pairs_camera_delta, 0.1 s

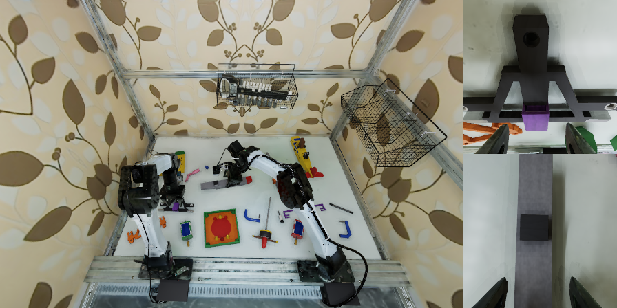R -24 137 972, -50 60 63, -16 -78 61, 57. L -265 234 895, 1 87 50, 100 2 -5, 52. Camera 871, -2 -64 -77

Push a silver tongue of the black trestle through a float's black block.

R: position x=+0 y=+18 z=+13 rotation rx=-1.9 ry=+1.0 rz=-0.2 grip=+1 | L: position x=-1 y=+7 z=+9 rotation rx=+0.6 ry=-0.3 rz=-0.4 grip=-1
